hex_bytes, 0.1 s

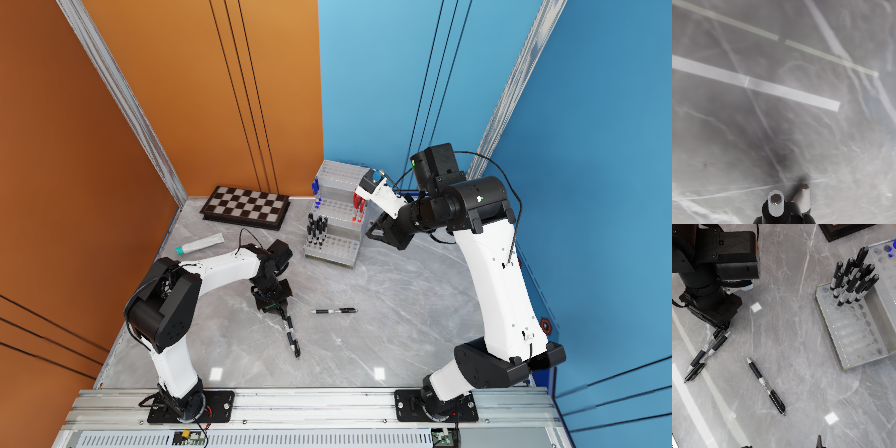R 81 481 390, -57 74 36, 56 3 83, 27. L -163 846 372, 20 97 -16, 92 -13 38, 15. Camera 878, 0 76 65, 100 0 0

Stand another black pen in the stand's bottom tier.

800800800800800800B608A18B57716EB8B893CFFF
